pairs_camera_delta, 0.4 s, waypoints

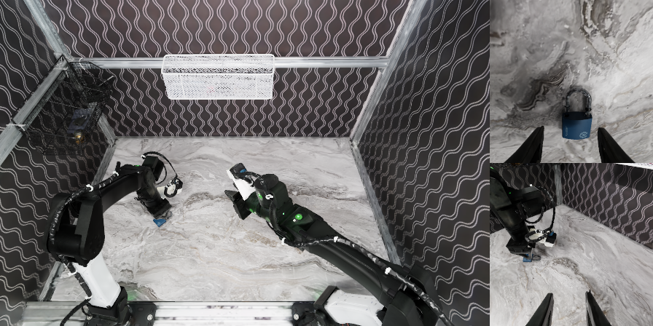R -36 78 750, -65 -25 71, 70 -55 45, 32. L -311 178 943, 2 60 80, 72 55 -42, 56. Camera 892, 0 -63 -78

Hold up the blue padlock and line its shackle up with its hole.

R: position x=+0 y=+0 z=-1 rotation rx=-0.1 ry=+0.1 rz=+0.1 grip=+1 | L: position x=-2 y=+14 z=-1 rotation rx=-2.3 ry=-0.9 rz=+0.8 grip=+1
